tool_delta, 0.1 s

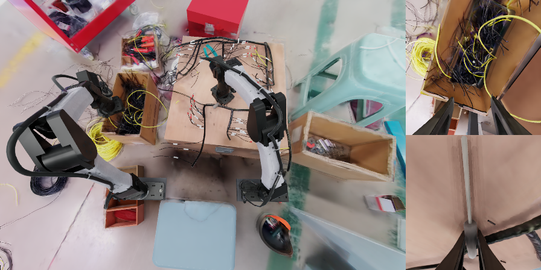R 89 700 375, 0 100 -1, 62 -1 -78, 17. L -415 681 316, -8 98 18, 93 0 36, 54. Camera 1011, 0 96 28, 100 0 0

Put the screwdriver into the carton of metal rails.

R500502499499500499483 L500500500500500500501
